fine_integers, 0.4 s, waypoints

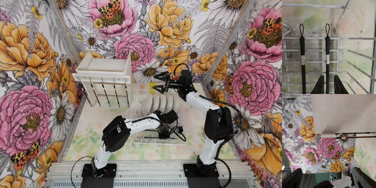R 434 -32 332, 14 99 0, -2 0 -100, 87. L 186 -108 77, -5 -30 -95, -100 4 4, 17. Camera -128 59 873, 65 0 -76, 0 -100 0
43416,-3243,33206,-15712,1272,-939,8662,18581,-10827,7672,20082,-20680,2649,1730

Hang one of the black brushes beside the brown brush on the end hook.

43416,-3243,33142,-15727,1308,-905,8634,18612,-10914,6610,20254,-20887,2315,1703
